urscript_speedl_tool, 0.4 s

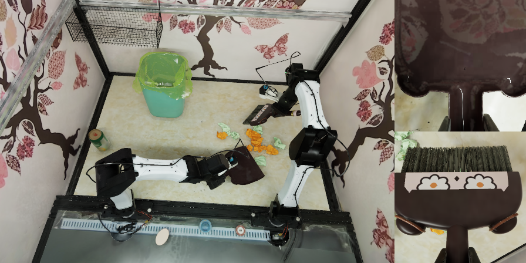R 360 796 562, -9 99 9, 64 -1 76, 21. L 115 901 315, 50 83 24, 43 0 -90, 29. Camera 983, 2 86 51, 100 -2 0

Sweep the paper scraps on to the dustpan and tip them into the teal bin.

speedl(in_tool([0.002, 0.006, -0.002, -0.03, -0.01, 0.00]), a=5) # right
rq_move(255) # right
speedl(in_tool([0.000, 0.001, -0.001, 0.00, 0.00, 0.00]), a=5) # left
rq_move(255) # left
